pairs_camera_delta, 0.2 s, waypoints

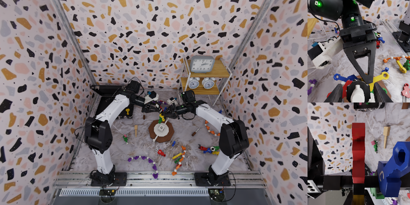R 64 78 807, -93 30 21, 36 61 71, 11. L 24 31 781, 91 32 26, -12 80 -59, 44. Camera 879, 2 -64 -77

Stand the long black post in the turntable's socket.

R: position x=+0 y=+0 z=+0 rotation rx=+0.4 ry=+0.1 rz=-0.5 grip=-11 | L: rotation rx=+0.2 ry=-0.5 rz=-0.4 grip=-4
